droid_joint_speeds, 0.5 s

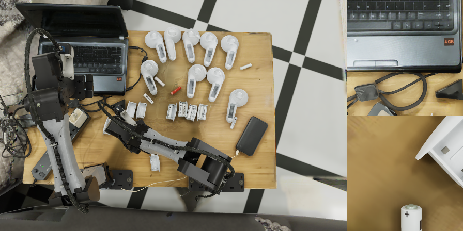R joints 65 98 56 -30 9 28, 175 106 26, 27 20 -94, 58 -81 -1, 25. L joints 13 77 99 -84 5 12, 277 248 306, 48 2 -88, -1 -100 -2, 93. Camera -17 -50 1263, 20 1 -98, 2 -100 0

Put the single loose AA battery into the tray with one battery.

[0.00, 0.00, 0.00, 0.00, 0.00, 0.00, 0.72, 0.00, 0.00, 0.00, 0.00, 0.00, 0.00, 0.00]
